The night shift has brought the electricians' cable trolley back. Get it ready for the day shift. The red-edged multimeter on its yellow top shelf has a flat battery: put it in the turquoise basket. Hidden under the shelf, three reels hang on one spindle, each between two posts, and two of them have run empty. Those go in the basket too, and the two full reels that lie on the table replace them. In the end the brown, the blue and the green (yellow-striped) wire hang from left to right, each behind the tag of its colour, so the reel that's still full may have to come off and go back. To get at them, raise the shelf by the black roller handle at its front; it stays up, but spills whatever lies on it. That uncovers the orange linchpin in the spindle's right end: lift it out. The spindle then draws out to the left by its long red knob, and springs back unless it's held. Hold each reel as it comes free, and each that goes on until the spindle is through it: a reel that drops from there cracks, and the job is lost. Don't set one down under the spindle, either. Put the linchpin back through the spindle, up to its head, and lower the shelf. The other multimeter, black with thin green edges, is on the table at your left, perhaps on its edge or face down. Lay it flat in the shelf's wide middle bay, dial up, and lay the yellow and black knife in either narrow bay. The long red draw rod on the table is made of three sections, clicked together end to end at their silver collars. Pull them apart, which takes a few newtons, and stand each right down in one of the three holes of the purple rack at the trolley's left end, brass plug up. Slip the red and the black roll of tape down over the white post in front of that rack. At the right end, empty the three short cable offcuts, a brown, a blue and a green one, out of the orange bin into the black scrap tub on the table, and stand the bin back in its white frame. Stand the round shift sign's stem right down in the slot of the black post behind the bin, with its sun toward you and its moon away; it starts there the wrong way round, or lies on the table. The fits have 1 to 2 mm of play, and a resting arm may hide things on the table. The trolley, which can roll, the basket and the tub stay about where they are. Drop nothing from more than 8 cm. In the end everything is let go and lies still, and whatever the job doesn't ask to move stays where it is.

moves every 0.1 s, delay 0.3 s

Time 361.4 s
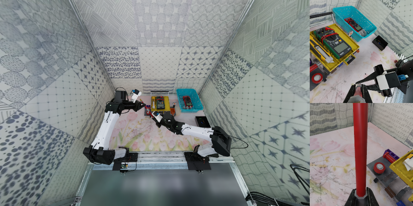C550 R495672350426539555556490582014 L480633357581544539557460428010

R500504500 L501499497
R497481513505504506490 L500512493492501501491
R495470517508505509490 L499518493489500502491
R494470517508505509490 L499519493488500502491
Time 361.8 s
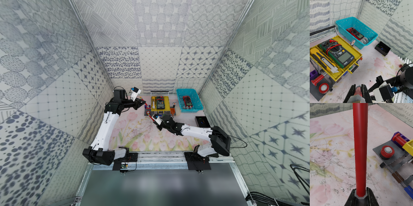C550 R498685345431555547551492585014 L481626360582536545556470423010

R494471515507504509490 L499518493489500502491
R494473513506503508490 L499516495490500502491
R496479510505503507490 L499513496492500501491
R498487506503502504490 L499510498494500501491
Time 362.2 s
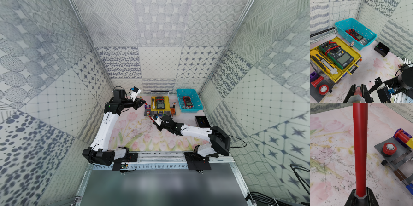C550 R497683346430552548552492585014 L481627359582537544556468424010

R500494502 L499506499497500500491
R501498500 L499502500
hold
hold
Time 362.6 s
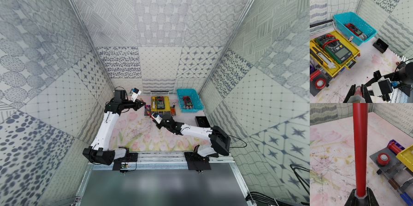C550 R496678349429547552555490583014 L481630358581541541556463426010

hold
hold
hold
hold
R500502499
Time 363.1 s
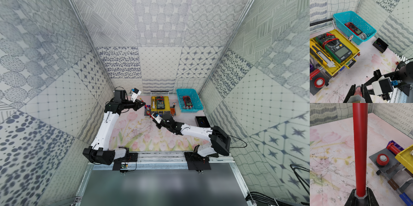C550 R496678349428546553555490583014 L480630358581541541556463426010

R500502499
R500502499 L494494504497499501491
L487487507494499502491
L488494522496500503491
L494507531500502503491
L504529542502504504491
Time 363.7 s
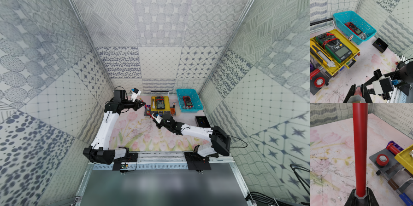C550 R496677349428546553555491583014 L479629360581542541557462427010

L509538553505504504491
L510542560510503503491
L510546560512503503491
L508550557513502503491
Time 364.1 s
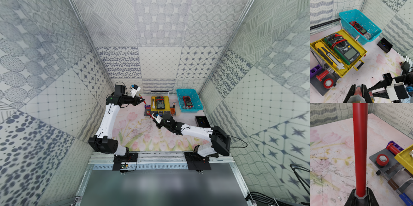C550 R496677349428546553555491583014 L477633370580545540557462427010

L508551556514502503491
L508553553514502503491
L507554553515502503491
L504548546513501503491
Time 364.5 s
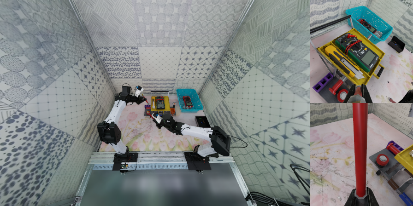C550 R496677349428546553555491583014 L479654390580545540556468424010

L501542539512500503491
L499532525510500502491
L497527515508499501491
L497517509506499501491
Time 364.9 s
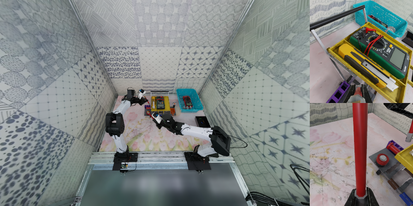C550 R496678349429546552555491583014 L481673403580544541555474420010

L497508507504499501491
L499502506504499501491
L500501505
L500502504
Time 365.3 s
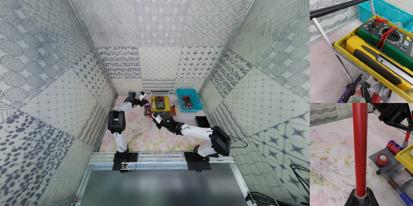C550 R496678349429546552555491583014 L480680405580542543555478419010

L500503503
L500504502
L500504501
L500504501
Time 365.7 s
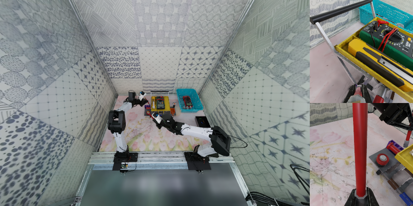C550 R496678349429546552555491583014 L480679406580541544555481419010

L500504500
L500502500
hold
hold
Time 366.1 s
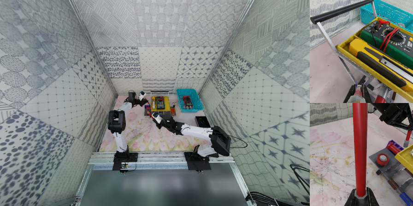C550 R496678349429546552555491583014 L480680407579541545556481419010

hold
L500503500
L500506500
L500508500499501499491
L500509500
L501508500
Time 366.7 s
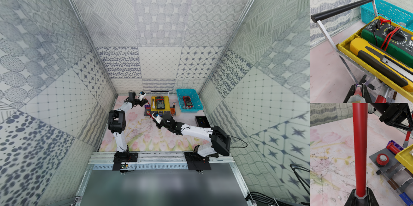C550 R496678349429546552555491583014 L480680407579541545556481419010

L500507499
L500503499
hold
L498501500
